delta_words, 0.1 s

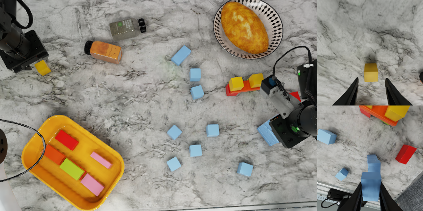R 290 627 111, 1 100 10, 86 -6 51, 29. L -342 697 309, 1 100 6, 85 -4 52, 49. Camera 749, 0 97 25, 100 0 0

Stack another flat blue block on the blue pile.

R right 4 down 4 away 1 ccw 3 close 29 L right 0 tipaway 0 close 1
